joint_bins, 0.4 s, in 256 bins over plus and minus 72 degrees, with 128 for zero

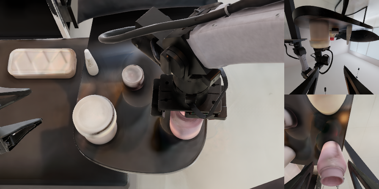R joints 26 96 45 -40 0 49, 219 -122 677, -2 -1 -100, -39 -92 1, 79. L joints 16 128 62 -62 78 -52, 303 141 730, 13 -98 -18, 99 13 -1, 58. Camera -5 9 1328, 40 -9 -91, -32 -95 -5

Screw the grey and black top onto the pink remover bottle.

128 128 128 128 128 128 198 128 128 128 128 128 128 164
